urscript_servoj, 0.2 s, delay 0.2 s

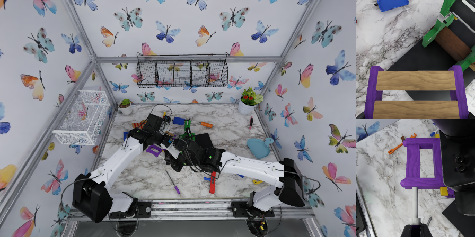R joints 66 90 73 -22 -2 11, 181 117 212, 29 72 -63, 86 -49 -17, 10. L joints -27 78 67 -44 4 3, 310 137 188, 48 -32 -82, -52 -85 3, 83. Camera -117 68 881, 63 0 -78, -1 -100 0
servoj([1.1494, 1.5779, 1.2730, -0.3798, -0.0275, 0.1869]) # right
rq_move(227) # right
servoj([-0.4750, 1.3568, 1.1640, -0.7690, 0.0751, 0.0450]) # left
rq_move(32) # left

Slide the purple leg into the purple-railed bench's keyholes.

servoj([1.1583, 1.6050, 1.3088, -0.4085, 0.0093, 0.2090]) # right
rq_move(255) # right
servoj([-0.4747, 1.3559, 1.1629, -0.7690, 0.0724, 0.0463]) # left
rq_move(142) # left
